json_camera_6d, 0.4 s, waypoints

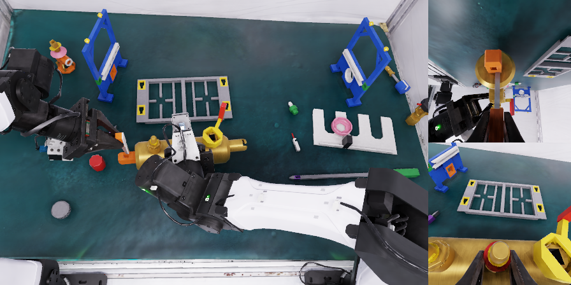R -65 5 677, -16 -54 82, 99 -12 12, 30. L -197 -4 638, 66 26 71, -14 -88 46, 13. Camera 724, 5 -44 -90
{"right": {"position": [-0.065, 0.005, 0.677], "rotation": [-0.036, -0.832, -0.553, 0.986, -0.120, 0.117], "gripper": 0.030}, "left": {"position": [-0.197, -0.004, 0.638], "rotation": [-0.741, 0.399, 0.540, -0.141, -0.879, 0.456], "gripper": 0.013}}

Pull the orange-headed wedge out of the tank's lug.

{"right": {"position": [-0.064, 0.004, 0.677], "rotation": [-0.038, -0.831, -0.555, 0.987, -0.117, 0.108], "gripper": 0.000}, "left": {"position": [-0.215, 0.011, 0.600], "rotation": [-0.888, 0.212, 0.407, -0.052, -0.927, 0.370], "gripper": 0.000}}
